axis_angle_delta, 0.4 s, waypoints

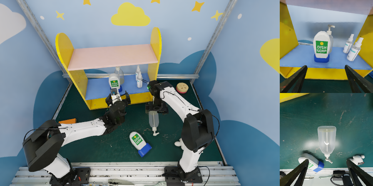R 320 -173 135, 0 0 -100, -3 -100 0, 92. L 398 65 239, 98 15 -8, 16 -98 11, 92. Camera -52 -56 800, 63 -2 -78, -1 -100 2

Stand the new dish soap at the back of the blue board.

right gripper: 9.2
left position: -5.6 -2.8 -4.2; rotation: -0.27 0.96 -0.07 20.9; gripper: 9.2
